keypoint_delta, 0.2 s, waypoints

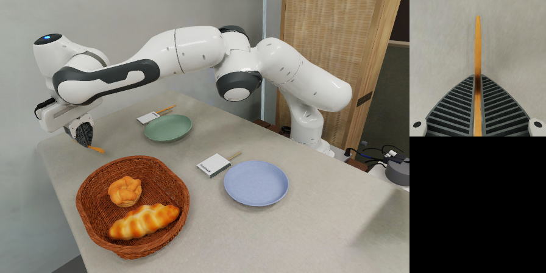R -478 458 712, -19 97 16, 53 -4 84, 7. Camera 514, -6 56 83, 99 11 0

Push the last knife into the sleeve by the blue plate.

R523480500512503498497501494
